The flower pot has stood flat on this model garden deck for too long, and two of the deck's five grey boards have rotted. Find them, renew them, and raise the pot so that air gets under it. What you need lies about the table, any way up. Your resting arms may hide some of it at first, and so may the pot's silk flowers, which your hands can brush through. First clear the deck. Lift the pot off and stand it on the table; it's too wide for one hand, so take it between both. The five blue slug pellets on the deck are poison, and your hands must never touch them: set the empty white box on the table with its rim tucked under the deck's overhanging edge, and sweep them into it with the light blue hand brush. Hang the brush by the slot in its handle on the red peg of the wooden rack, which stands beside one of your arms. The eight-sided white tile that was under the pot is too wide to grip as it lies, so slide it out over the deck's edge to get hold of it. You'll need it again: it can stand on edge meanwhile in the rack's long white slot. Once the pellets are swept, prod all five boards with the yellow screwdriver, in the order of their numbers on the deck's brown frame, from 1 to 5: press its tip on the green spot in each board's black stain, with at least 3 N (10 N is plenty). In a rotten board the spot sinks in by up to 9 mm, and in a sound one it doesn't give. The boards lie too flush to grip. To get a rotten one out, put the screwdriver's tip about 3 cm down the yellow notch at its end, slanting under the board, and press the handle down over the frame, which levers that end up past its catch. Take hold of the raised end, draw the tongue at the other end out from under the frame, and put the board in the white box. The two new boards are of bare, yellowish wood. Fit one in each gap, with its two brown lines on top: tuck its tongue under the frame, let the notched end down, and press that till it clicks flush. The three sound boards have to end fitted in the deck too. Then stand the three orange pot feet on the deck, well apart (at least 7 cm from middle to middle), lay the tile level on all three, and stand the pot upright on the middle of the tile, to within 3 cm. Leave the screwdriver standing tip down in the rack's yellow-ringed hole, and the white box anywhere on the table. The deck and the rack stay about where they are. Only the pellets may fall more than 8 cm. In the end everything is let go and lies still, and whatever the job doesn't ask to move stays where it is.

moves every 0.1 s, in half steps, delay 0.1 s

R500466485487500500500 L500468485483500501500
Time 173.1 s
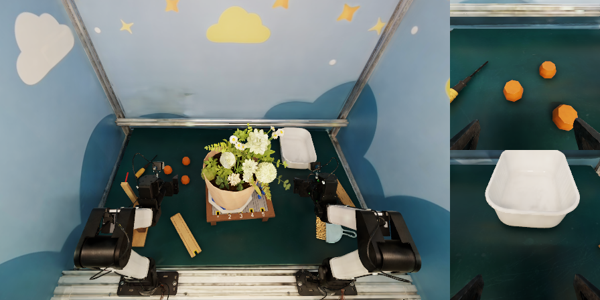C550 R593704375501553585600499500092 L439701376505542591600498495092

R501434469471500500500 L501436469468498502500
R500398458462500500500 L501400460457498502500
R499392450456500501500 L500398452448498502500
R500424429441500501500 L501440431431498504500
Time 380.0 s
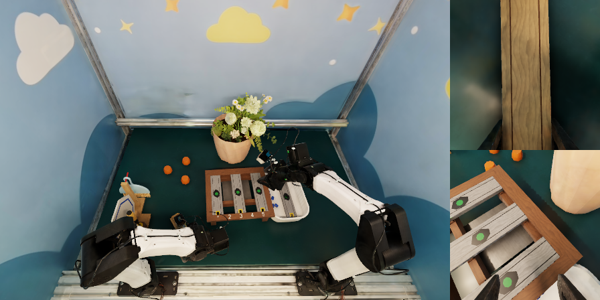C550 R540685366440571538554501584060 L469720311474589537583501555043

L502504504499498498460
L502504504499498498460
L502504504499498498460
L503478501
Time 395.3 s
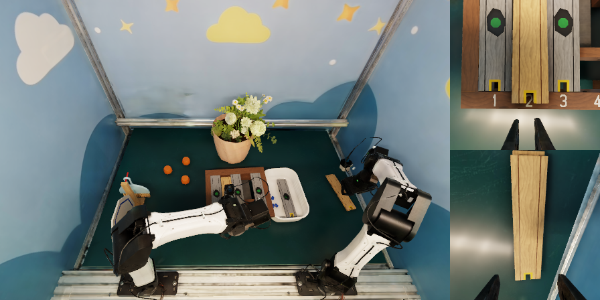C550 R637704359506599515597491522060 L507692325495589546600501509014

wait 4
L503510501
L503520501
L503528501499502498500
L500538500
L495538498
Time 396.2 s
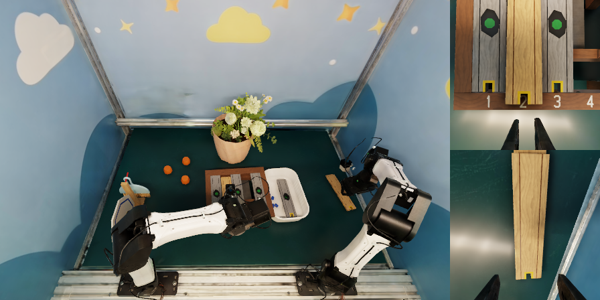C550 R637704359505599514597492522060 L509693325498588547600498509014

L494530496
L492524511
L488524521499502507500
L486524531499502507500
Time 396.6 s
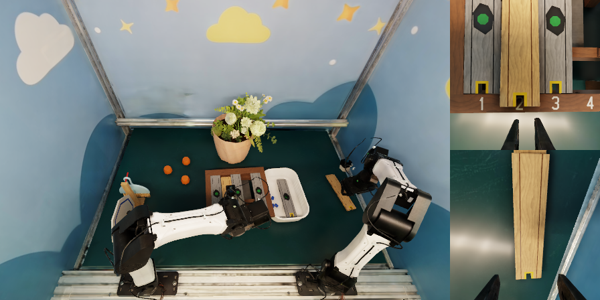C550 R637704359505599514597492522060 L509695326499588547600496509014

L485524534499502507500
L487522535499504507500
L489520534499504507500
L490520522498504505500
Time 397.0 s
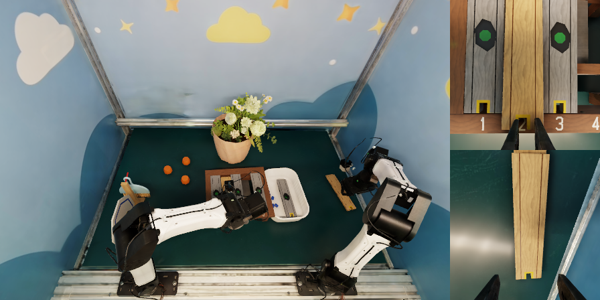C550 R637704359505599514597492522060 L508696331498588547599497510014

L494516511498504505500
L498514490498504505500
L497512475498504505500
L497510466498502505500
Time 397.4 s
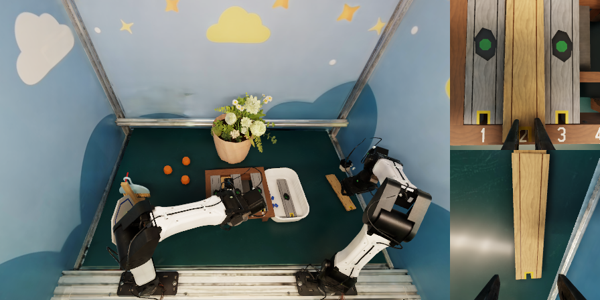C550 R637704359505599514597492522060 L508696334498588547600497509014

L495510456496502506500
L491492471496500506500
L482474491496498506500
L479474525
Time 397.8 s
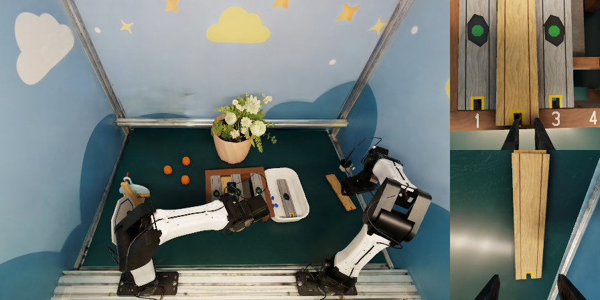C550 R637704359505599514597492522060 L510696330499588547600497507014

L482480552
L482504551
L487522535498504505500
L497538512498506505500
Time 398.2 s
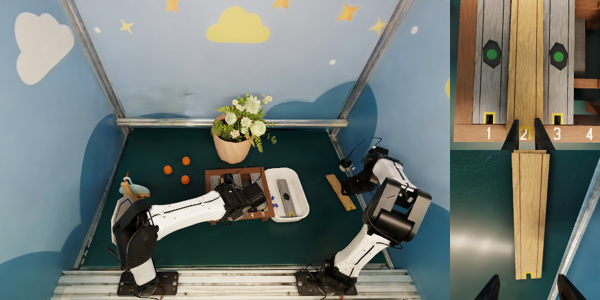C550 R637704359505599514597492522060 L507692336497588547599497511014

L501546502498508505500
L492550493494506507500
L488548488492506511500
L486544484489504510500
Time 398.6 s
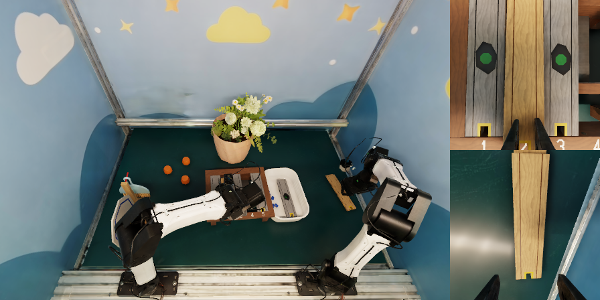C550 R637704359505599514597492522060 L507696337498589546600498509014

L484544481490504511500
L485542483490504511500
L485542483489504510500
L485512483491502509500
L490482478494502507500
L494452478498502505500
L500424480503502501500
